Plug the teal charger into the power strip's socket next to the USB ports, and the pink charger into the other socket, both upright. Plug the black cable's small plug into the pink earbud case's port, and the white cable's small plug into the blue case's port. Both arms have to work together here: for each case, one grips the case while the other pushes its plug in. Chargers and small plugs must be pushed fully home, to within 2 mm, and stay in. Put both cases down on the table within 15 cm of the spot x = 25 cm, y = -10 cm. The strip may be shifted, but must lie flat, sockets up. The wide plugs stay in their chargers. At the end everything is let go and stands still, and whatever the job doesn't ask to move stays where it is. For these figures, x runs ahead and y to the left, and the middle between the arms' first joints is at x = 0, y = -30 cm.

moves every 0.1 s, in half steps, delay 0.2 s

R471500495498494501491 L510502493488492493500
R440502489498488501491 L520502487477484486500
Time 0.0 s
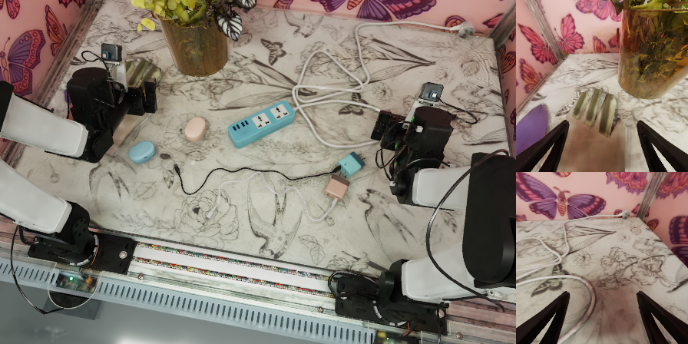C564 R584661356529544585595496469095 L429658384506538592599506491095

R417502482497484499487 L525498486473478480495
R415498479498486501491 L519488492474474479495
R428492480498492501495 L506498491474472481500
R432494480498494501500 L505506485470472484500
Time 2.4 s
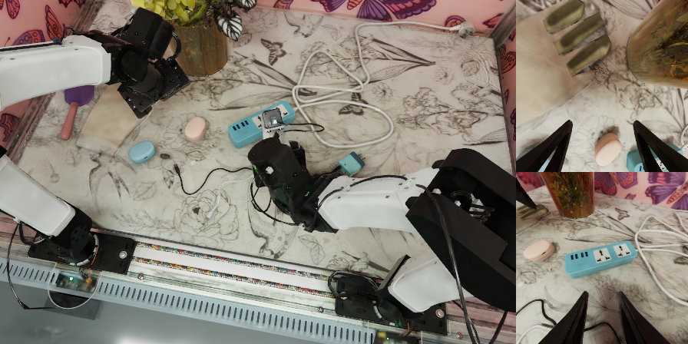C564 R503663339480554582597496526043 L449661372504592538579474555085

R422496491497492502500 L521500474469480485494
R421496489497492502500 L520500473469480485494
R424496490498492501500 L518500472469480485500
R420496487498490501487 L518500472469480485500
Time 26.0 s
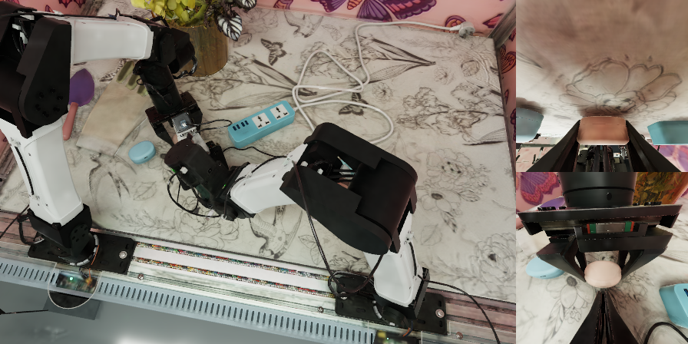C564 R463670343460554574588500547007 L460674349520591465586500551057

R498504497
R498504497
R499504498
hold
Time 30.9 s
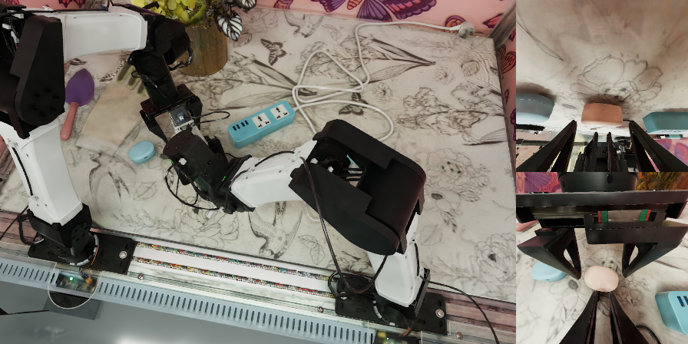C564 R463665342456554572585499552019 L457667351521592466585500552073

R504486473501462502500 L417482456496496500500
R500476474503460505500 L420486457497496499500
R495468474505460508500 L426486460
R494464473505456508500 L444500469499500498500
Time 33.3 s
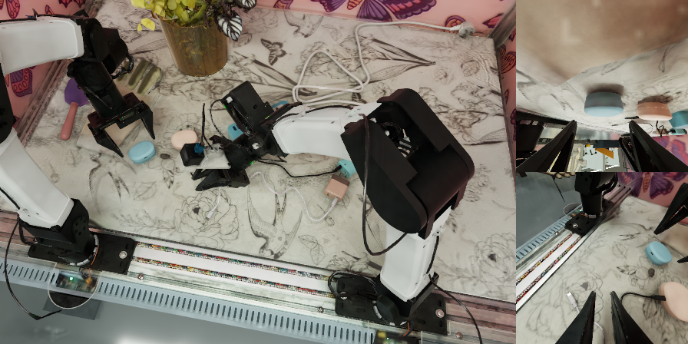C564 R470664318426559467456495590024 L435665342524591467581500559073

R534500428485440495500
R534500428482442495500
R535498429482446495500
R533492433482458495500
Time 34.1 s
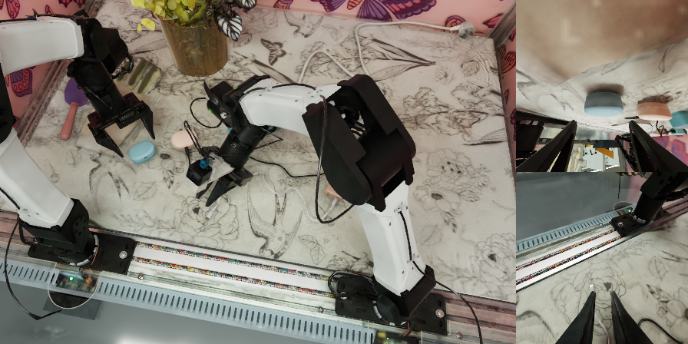C564 R474666310449560439421494561024 L435665342524591467581500559073

R516510466486488493500
R514502470486492493500
R513496472487496492500
R513494475487498492500
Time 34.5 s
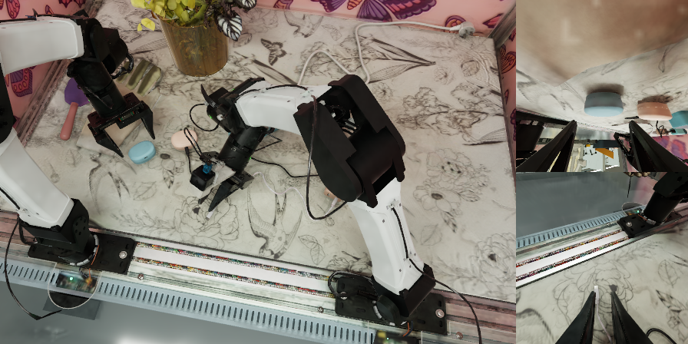C564 R474669309451559436418494557024 L435665342524591467581500559073

R513494475486498490500
R513494475486498490500
R513494475486498490500
R510494479487498492500
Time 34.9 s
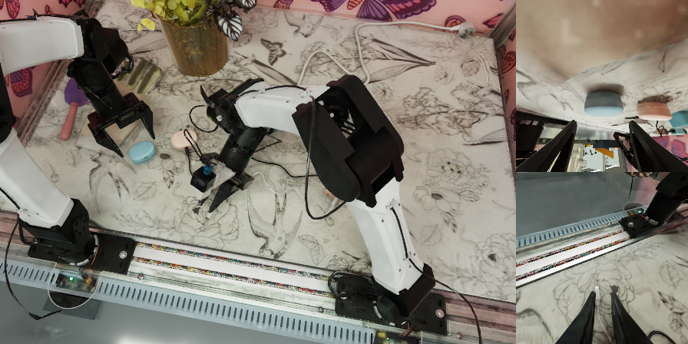C564 R475668308452559435418495556024 L435665342524591467581500559073

R507496486490500495500
R506496491493500497500
R502498496
hold
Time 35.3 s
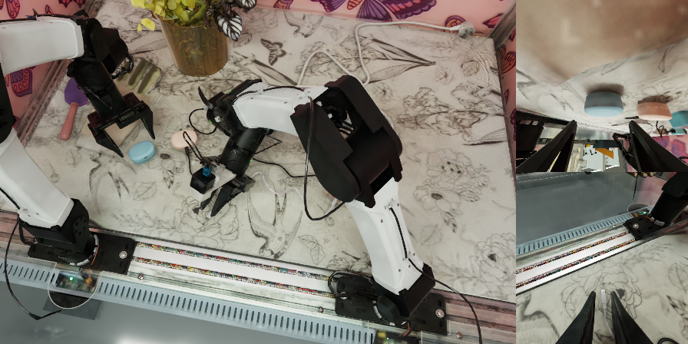C564 R476668306455558432417500556024 L435665342524591467581500559073

hold
hold
hold
hold
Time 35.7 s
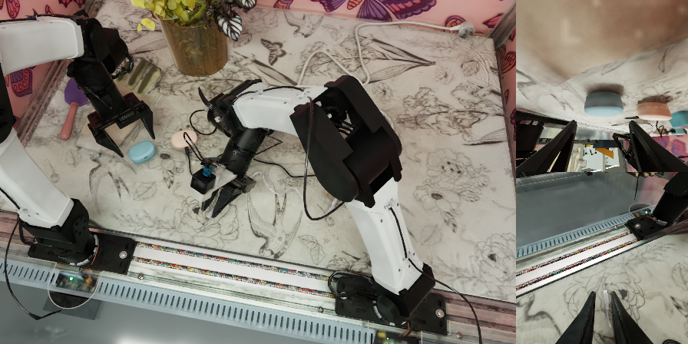C564 R476668305455558432417501556024 L435665342524591467581500559073

R496512505 L504516495500496500500
R494528509 L508530490500492500500
R494536509 L509538492501492502500
R494536509 L509536503504494500500
R494526509505500504500 L509528513506496498500
R495522508505500504500 L509526513
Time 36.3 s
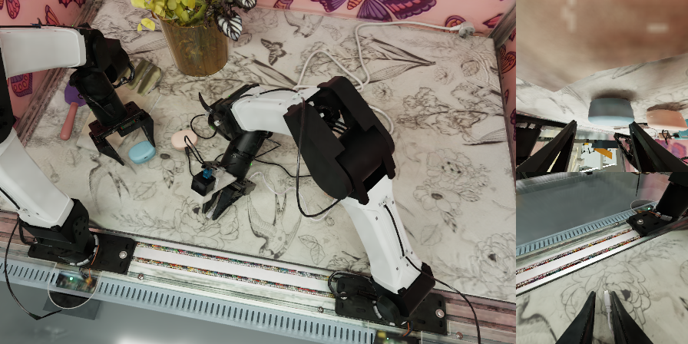C564 R476673305456557431417503556024 L435670339524591466579502561073

R497522507 L509522511
R498520504 L509520506
R498516504 L507518503
R499514503 L506514501
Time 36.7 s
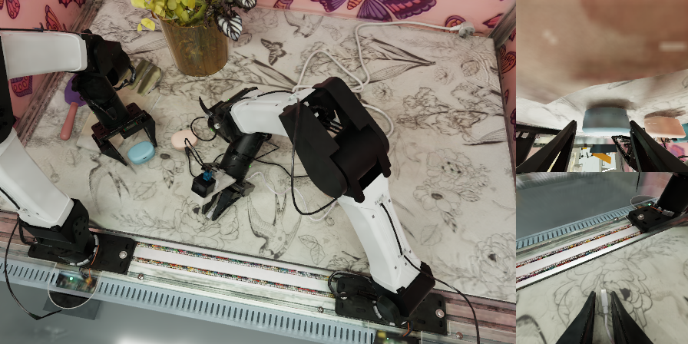C564 R475675306455557431417502556024 L435672341525592469579499562073

R501512502504502502492 L504512500497500499490
R501512502503502501492 L506510498496500500490
R503510501503500501479 L506508498496500500482
R504508502504500500483 L504504500497500499488
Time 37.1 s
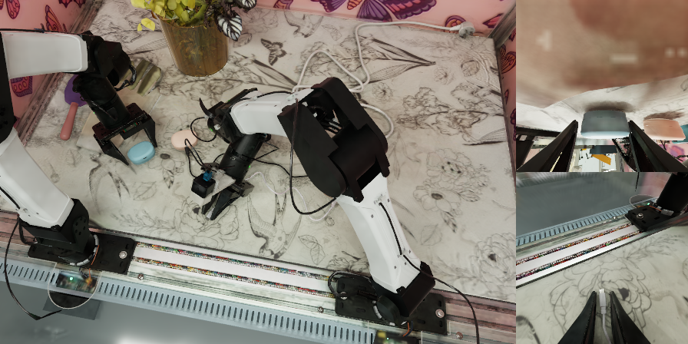C564 R475675306454556431417501556016 L435673341525592469579499562064

R504506502504500500493 L506498501499500498460
R504504502503500498493 L506496501499500498460
R504482502503502498493 L512482497499492498460
R505462504 L521470491499484498460
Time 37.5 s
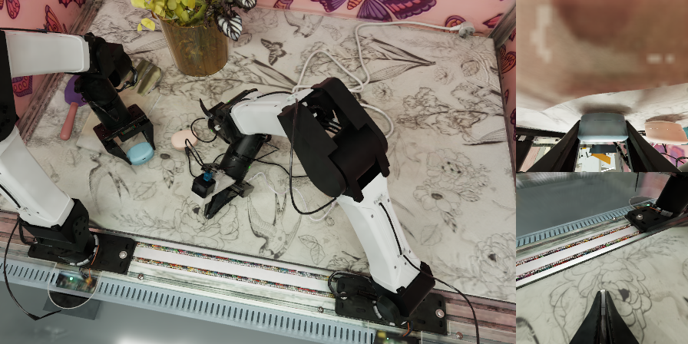C564 R475675306454556431417501556007 L435673340525592468579500562057

R500454512503516498493 L537470483499470498490
R496448519504532500493 L546472475501460497490
R491454527506544501493 L554480470501452497490
R487464535507552503493 L556488476501446497490
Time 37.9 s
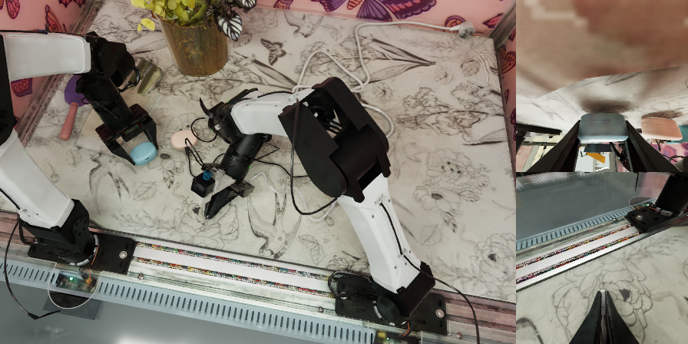C564 R475673305453556432419504559007 L439671338527591470572501569057

R479476545506556506493 L558490484502442496490
R475482550506558506493 L561490487502440496490
R470478553507558507493 L557496492504442495490
R468472557511558510493 L554500496503446493490
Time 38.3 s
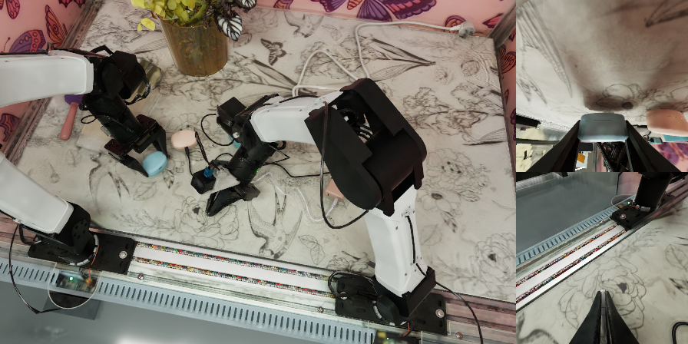C564 R476672306440558445436507576008 L447671331532591476554503584057

R470470560513560508493 L537508505503460493490
R472472563514560507493 L525512513504474495490
R471472566514562507493 L516504518506484494490
R470470567514562507493 L513498516506492494490
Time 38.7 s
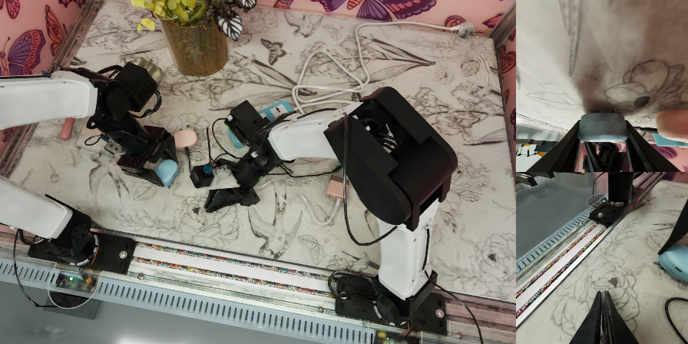C564 R475672309429558461458509590008 L452673329536591482537503593057

R471468566515562509493 L508498512505494497490
R470464565518562510493 L507500510505498497490
R471460566518564510493 L505498508
R472458568518566510493 L503498508
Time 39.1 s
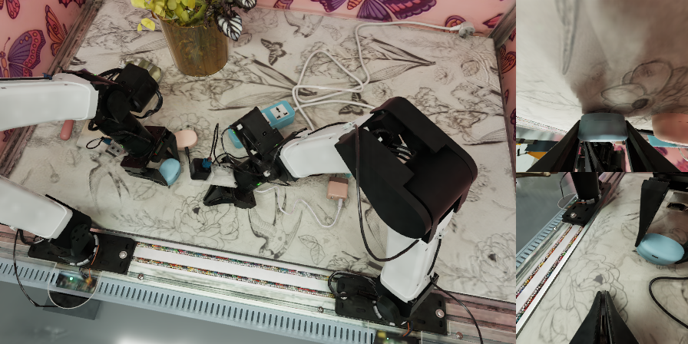C564 R473674314423561483485510598008 L453673330538591484534503594057

R474454570518566512493 L502500506
R479452571519566514493 L500500504
R475454568519560514493 L502500503
R473454565519552514493
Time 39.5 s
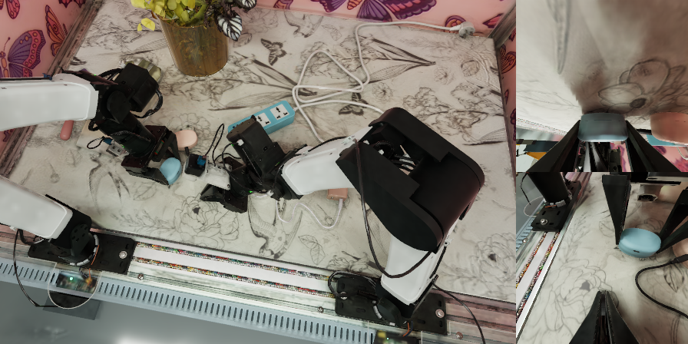C564 R472675317423564501508508599008 L454673330539591484534502594057

R473458561519544514493
R480460554517536515493
R479464549516526514493
R478470543514520515493
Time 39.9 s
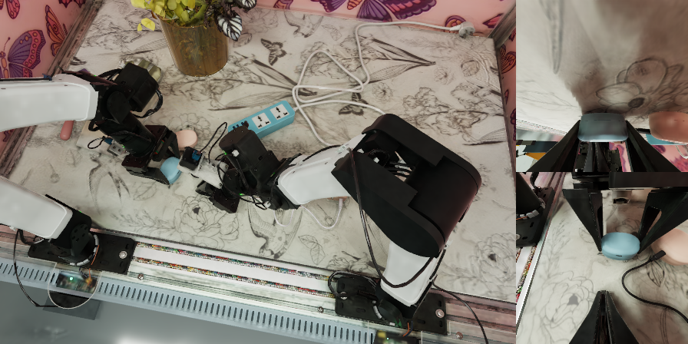C564 R469674321425564516525505597008 L454673330539591485534501594057

R473474539513516513493
R467472538516512514493
R472470535515512512493
R480470532515510512493
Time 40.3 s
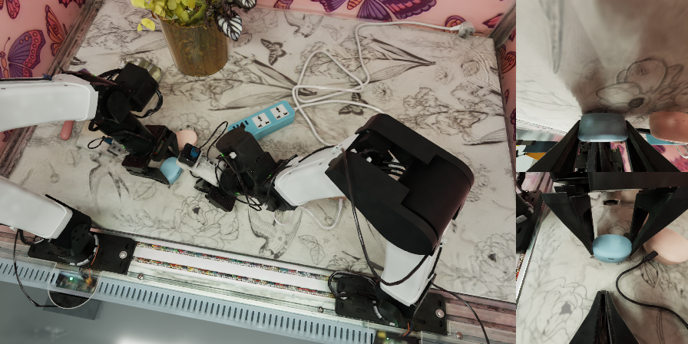C564 R468675323425564519529505596008 L454673330539591485534501594057

R485470529512510511493
R487470528512510511493
R487470528512510511493
R487470528512510511493
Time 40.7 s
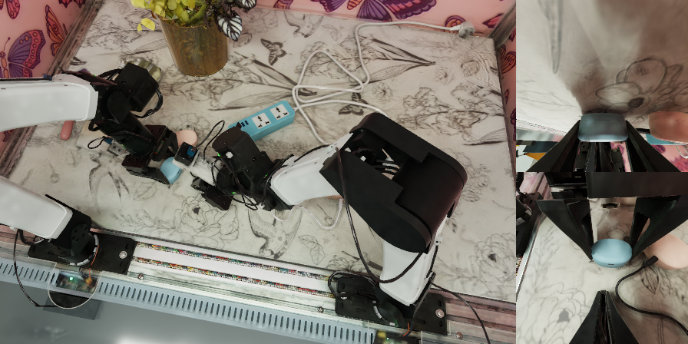C564 R467675323425563520529504596008 L454673330539591485534501594057

R486470526512508511493
R487472520511506510493
R488476515508504509493
R491484508506502506493
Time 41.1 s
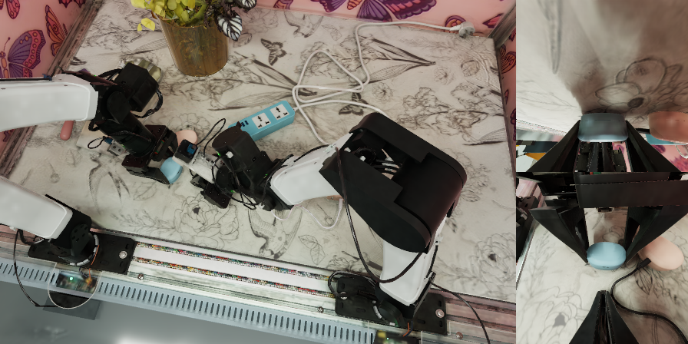C564 R466673326425561525533502595008 L454673330539591485534501594057

R495490503
R498494501
hold
hold
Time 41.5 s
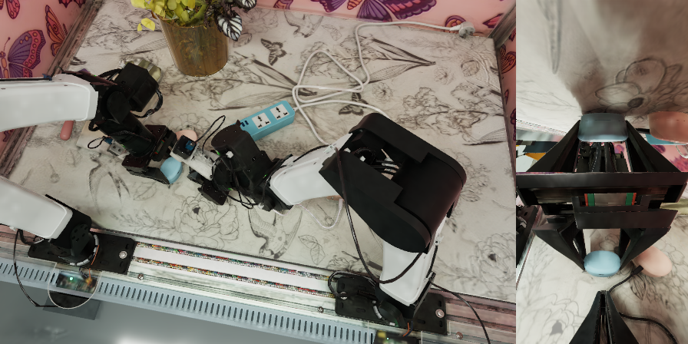C564 R465672327423558527534500594008 L454673330539591485534501594057

hold
R494496499500502500493
R488496500501504502493
R488496500
R488498503499506503493
R489500505499508503493
R489502505498508501493
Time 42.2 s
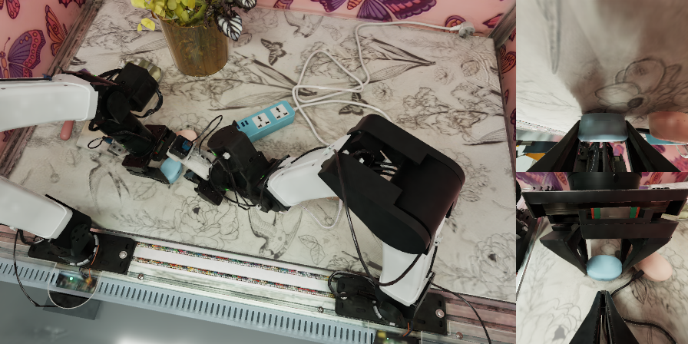C564 R463670327423557528535500594008 L454673331539591485534501594057

R494506502
R499508503
R504512502
R503512501
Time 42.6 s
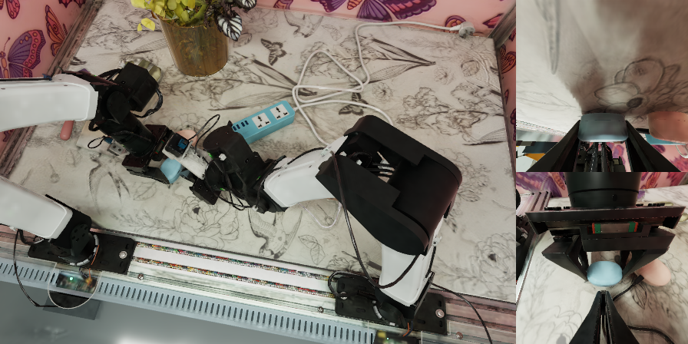C564 R461669327423556530537500593008 L454673331539591485534501594057

R503512501
R503510501
R500504500
hold
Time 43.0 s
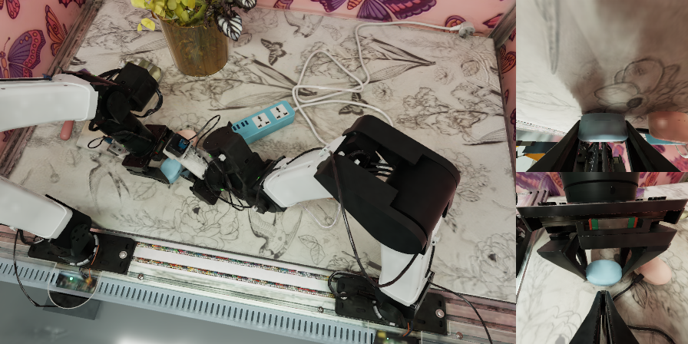C564 R462670327424557531538501593008 L454673331539591485534501594057

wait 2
R497500502
R495500503500498500493
R492500505
R493500504
R497502502
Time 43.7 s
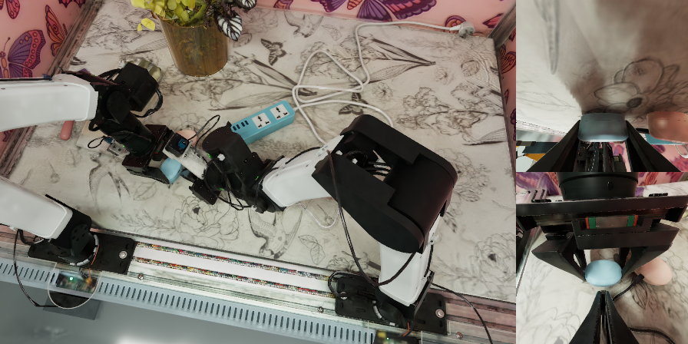C564 R461670328424557531538501593008 L454673331539591486534500594057

hold
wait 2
R496500500 L499500498
R492500503500498500493 L501502497
R491498504 L501502497
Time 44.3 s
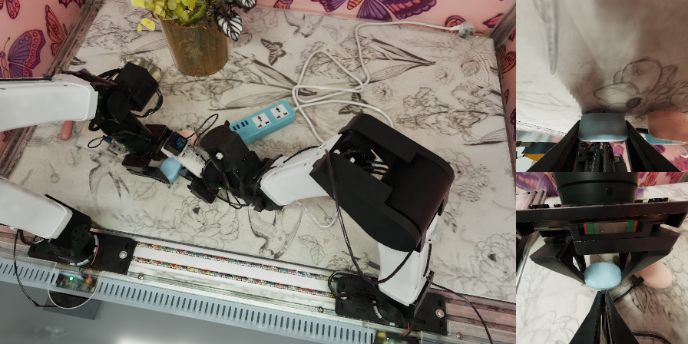C564 R460670329424557531538501593008 L454673331539591486534500594057

R489494505502498503493 L504502495
R486492504 L506500491495502496490
R483488506503498505493 L510500489494502494490
R480484506504496507493 L511500488494502494490
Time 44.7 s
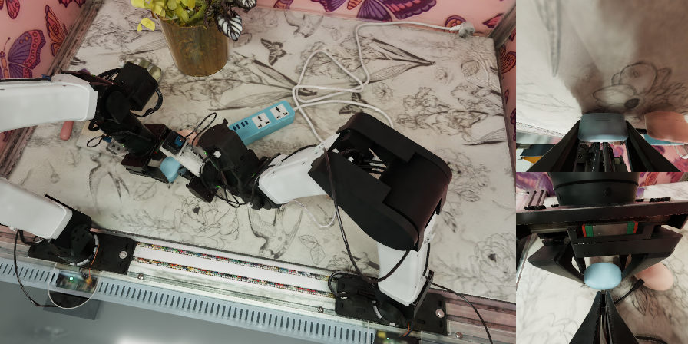C564 R460670329424557531538501593008 L453673331538592487533500594057

R480482506507496507493 L513498487493502493490
R478478507507496507493 L515498486493504493490
R478476507508498509493 L516498485492504491490
R482476505507498507493 L515498486492504491490
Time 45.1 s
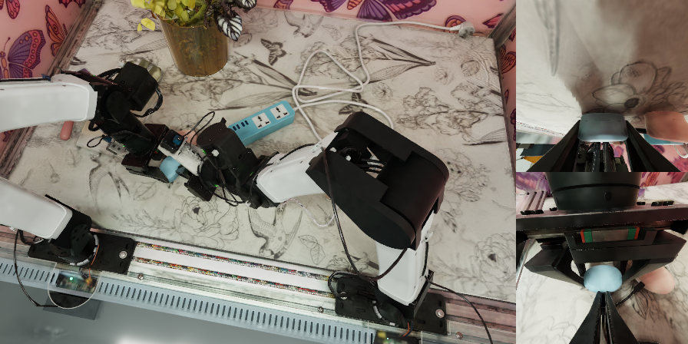C564 R459670330424557530538501593008 L454673331538591487533499594057

R482476505507498507493 L516498485492504491490
R483476504507498507493 L516498485492504491490
R483476504508498509493 L516498485492504491490
R483476504508498509493 L516498485492504491490
R483476504508498509493 L516498485492504491490
R483476504507498507493 L515498486492502491490
R483476504507498507493 L515498486492502491490
R483476504505498508493 L515498486492502491490
R483476504505498508493 L515498486492504491490
R483476504505498508493 L515498486492504491490
R483476504505498508493 L515498486492502491490
R483478504505498508493 L515498486492502491490
R492488503503498505493 L507498493497502495490
R500500500500500500493 L500500500500500500504
R500500500500500500514 L500500500500500500517
R498498501500500500513 L502500499500500500517
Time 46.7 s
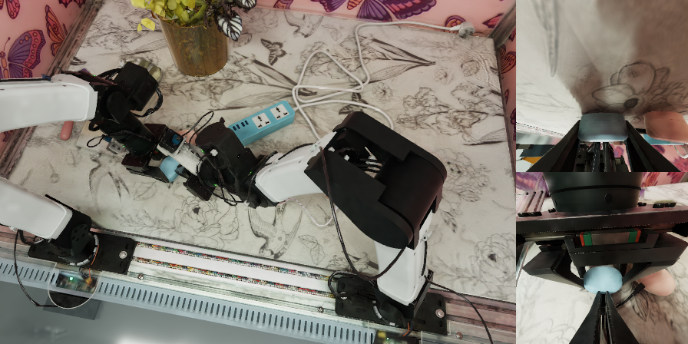C564 R458670330424557531538501593008 L454673331538592487533499594057

R502502499500500500510 L500500500500500500512
R514520496496502493500 L492504505
R523532492492502488500 L488504508503498508500
R525536491491502489500 L487506509503498508500
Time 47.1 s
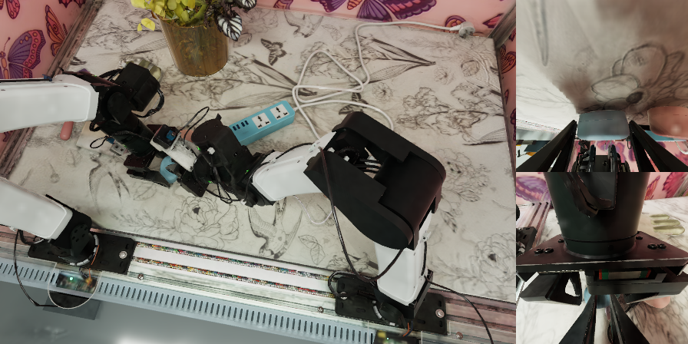C564 R455666331421552532537499593020 L456673330541590485535500594073

R525534491491502489500 L485506507503498508500
R523534492491502489500 L488504508504498507500
R526510488493500490500 L485482507503498505500
R524480489496500493500 L481458508
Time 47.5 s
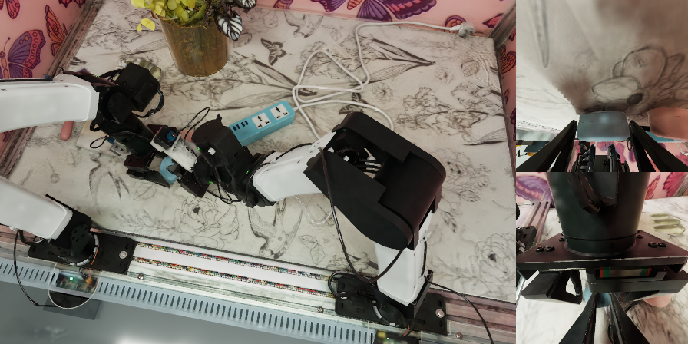C564 R456668330422554531537500593020 L455673331539591486535500594073

R546458490498508497500 L486438511506504501500
R567444493499516498500 L490426514510512501500
R584442501501526502500 L501446509511522502500
R589454509500534504500 L508470505512528504500
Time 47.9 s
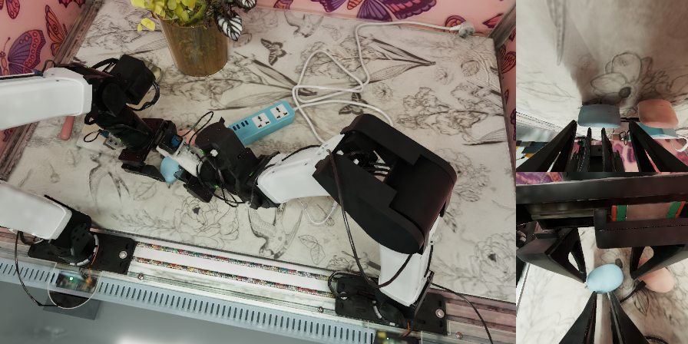C564 R462667327425559530538501593020 L454666333539591489535497594073

R590470511498536504500 L516488502512532504500
R593478511497538502500 L519494504515534505500
R592474514499538503500 L524496511517534504500
R590470513500538504500 L524496515520534501500
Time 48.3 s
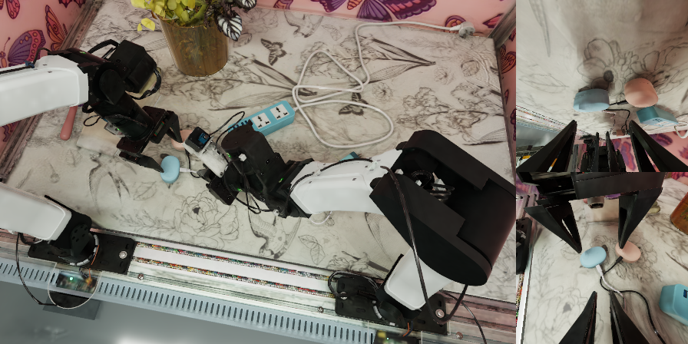C564 R476664326431560540551501586020 L456663334536593489547492588073

R591472512500538504500 L526494521522534500500
R593476511500538504500 L527494523522534500500
R595478510500538504500 L529492526522534500500
R595478510499538503500 L531492525523534499500
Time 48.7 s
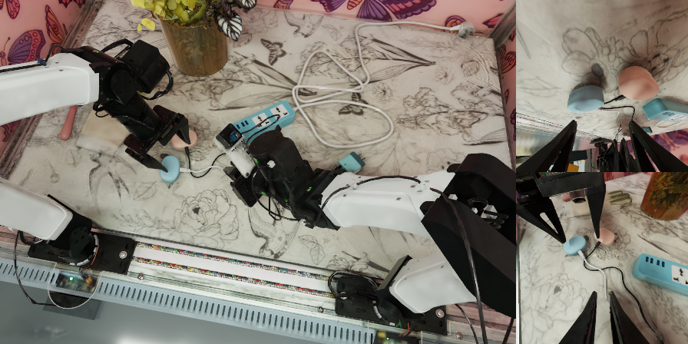C564 R490661327438560551565502576020 L459663335533594489561488578073

R595480507499540503500 L531494525523534499500
R594482506498538501500 L531494525523534499500
R598488504498538501500 L532494527523534499500
R600490504498538501500 L533492529525536498500
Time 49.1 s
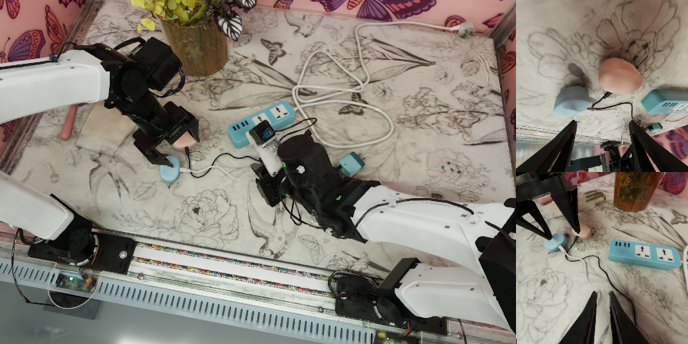C564 R506658327449559563579502562020 L463663337530595493574481565073

R598492504497538499500 L532492527525534498500
R598490501497538499500 L532492527525534498500
R597492499497538499500 L533492529526536500500
R599494498497536499500 L533492529524536501500
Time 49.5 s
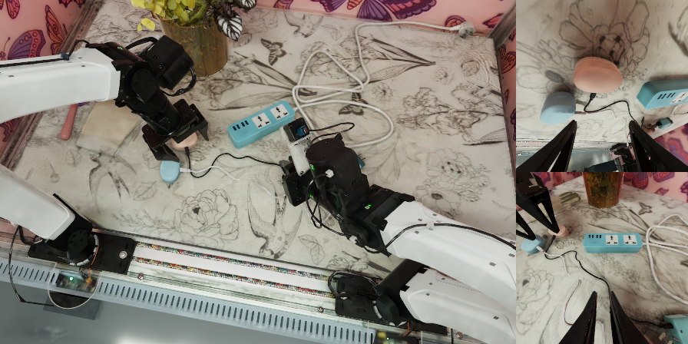C564 R518656328460559570587502549020 L466663339529596496582477552073

R599498495494536499500 L534490530526536500500
R599498495494536499500 L534490530525536498500
R596498493494534499500 L533490529525534498500
R594498491494534499500 L536490529525534498500
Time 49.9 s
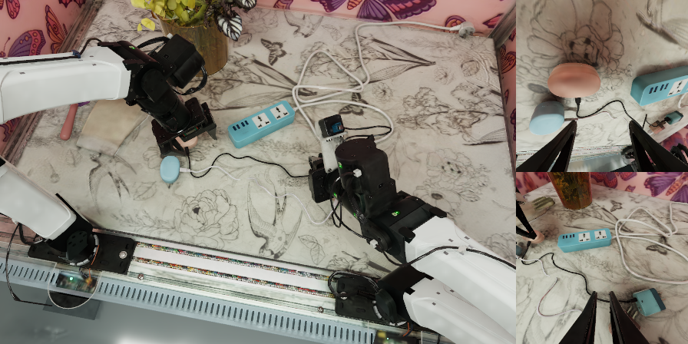C564 R533655329473560576595503531020 L470663342528596499590474535073

R594500491494532499500 L538490530525536498500
R589500490494530499500 L538490530525534498500
R586498489494528499505 L537490531525536498500
R583496489497526499505 L537490531527536497500
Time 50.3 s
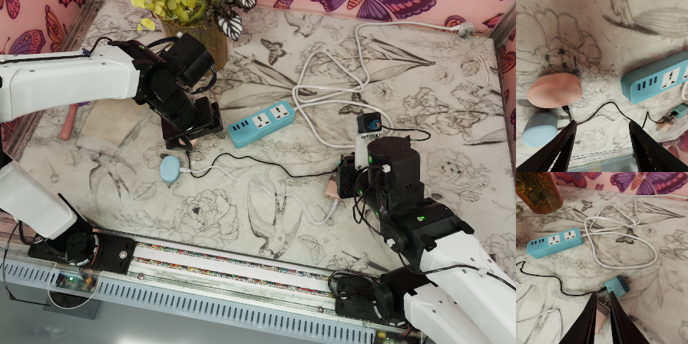C564 R550654329490561579599503511020 L474663344528596503594472518073

R581492493497524499500 L537490531527536497500
R579486494500524500500 L538488530527536497500
R577482498500524500500 L541488530527536497500
R575476502502522499500 L541488530527536497500
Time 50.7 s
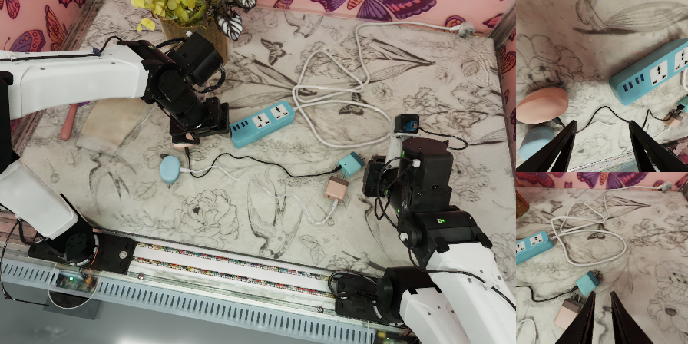C564 R564654327505563577600502492024 L478663346528596507596472500073

R577468505503522498500 L542488532527536497500
R579464508505522497500 L542488532527536497500
R579464508508522497500 L542486532527536497500
R579464508508524497500 L542486532527536497500
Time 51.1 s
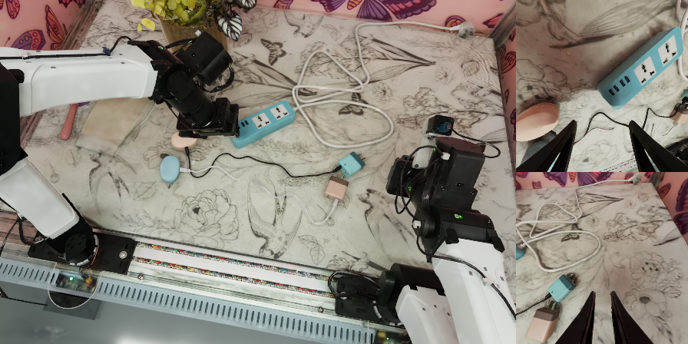C564 R580654325519566572596502473024 L483663349529595511594474480073

R583460511508524495500 L542486532527536497500
R585454517510524493500 L542486532527536497500
R589450519512524492500 L544486531528536496500
R591448520513526491500 L544484531528538496500
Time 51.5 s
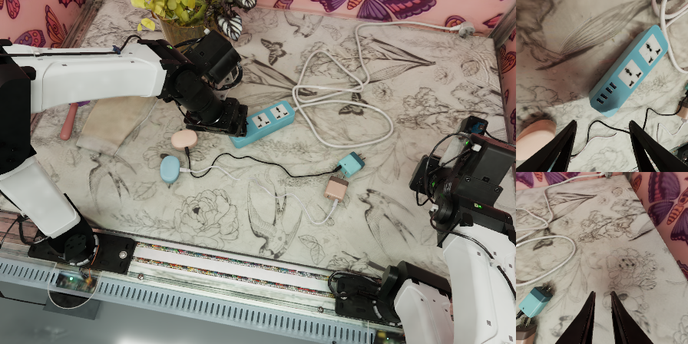C564 R591655324529569567591502459024 L486663351530595513590477464073

R590450518513526491500 L544484531527536494500
R590450518512524490500 L549484535530542495500
R587448517512524490500 L552484536530544495500
R567452516511518488500 L546484530527536494500
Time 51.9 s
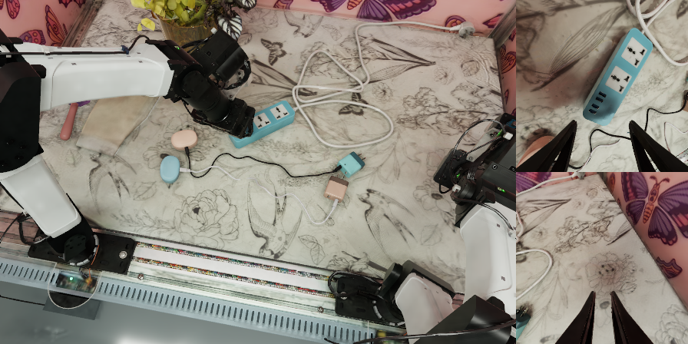C564 R605654324538570560584502445024 L491663354532593517582482445073

R542456513511510488500 L548482531527538494500
R525460513512506490500 L552482533530542495500
R519462511511504491500 L558482534533546495500
R519462511511504491500 L555484533532544494500
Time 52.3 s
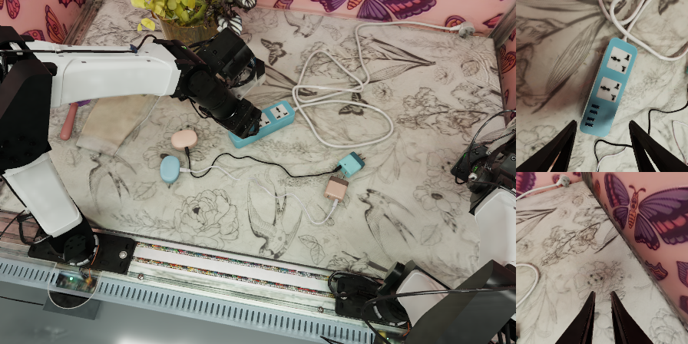C564 R610653325541570559581501442024 L494663356535592519572487432073

R518462510511504491500 L550482530529540493500
R518464510511504491500 L540482524522528493500
R515468509509504492500 L536486522519520492500
R510476505507502493500 L532492520516516492500
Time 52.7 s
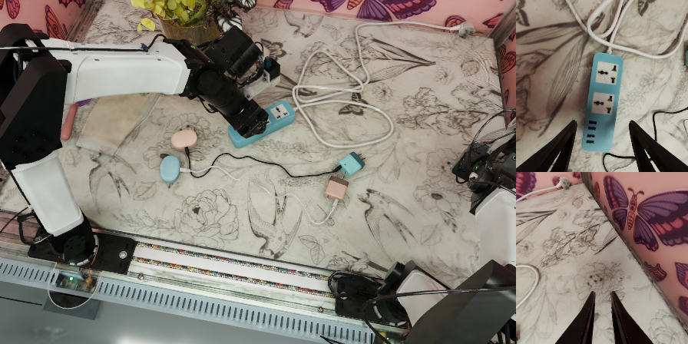C564 R611651325543568559581501441024 L499663358537590521559495419073

R505484504505502497500 L531498518515514493500
R501492502 L531502518513514491500
L530504516512514492500
L528500513512510492500
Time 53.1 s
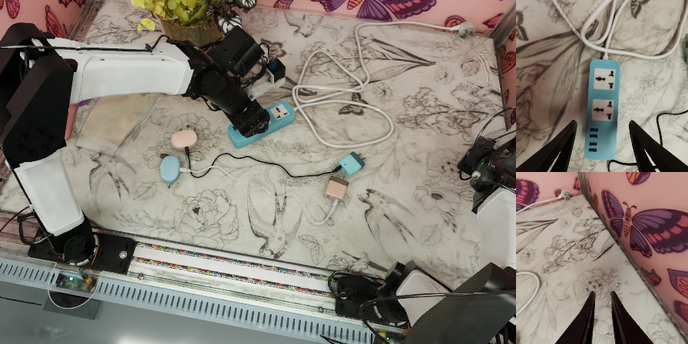C564 R612648326545565561580500440024 L500664360539589522554498416073

L522496512509508492500
L520492509507506493500
L517494508507504493500
L517494508506504494500
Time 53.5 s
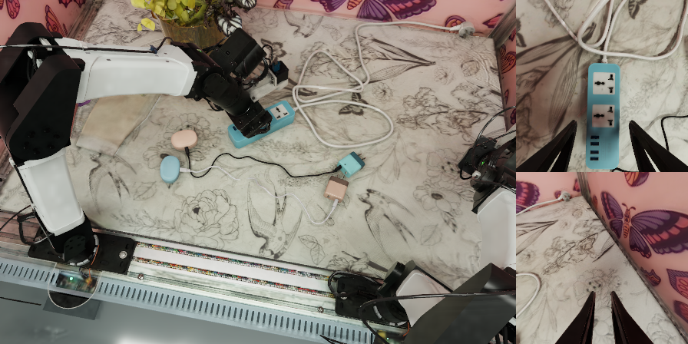C564 R612648326545565561580500440024 L502665360540589523552499414073

L517494508506504494500
L513496506504502495500
L511496502
L508496502
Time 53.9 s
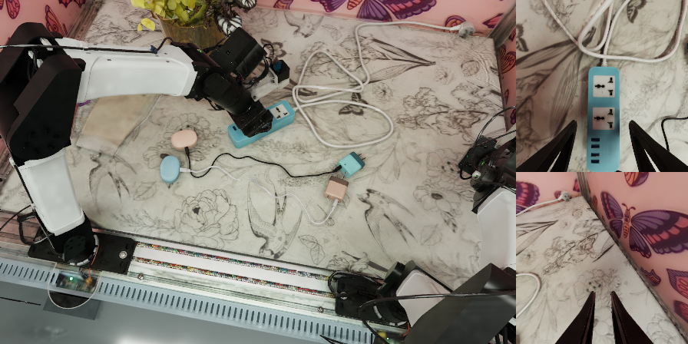C564 R612648326545565561580501440024 L503664361542588525551500414073

L503498501
hold
hold
hold
